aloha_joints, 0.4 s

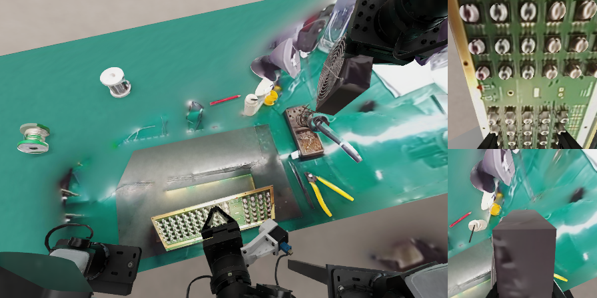R joints 23 103 119 -84 9 32, 367 -181 288, 39 1 -92, -18 -98 -8, 38. L joints -94 117 75 -80 -48 -39, 104 38 90, 77 30 -57, -54 -17 -82, 55. Camera 60 1 563, 40 8 -91, 10 -99 -4
[-1.648, 2.046, 1.308, -1.394, -0.831, -0.674, 0.59, 0.406, 1.800, 2.077, -1.472, 0.153, 0.566, 0.41]

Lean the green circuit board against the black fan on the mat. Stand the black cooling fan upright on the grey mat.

[-1.637, 2.025, 1.304, -1.439, -0.907, -0.683, 0.15, 0.537, 1.706, 2.013, -1.346, 0.097, 0.296, 0.00]
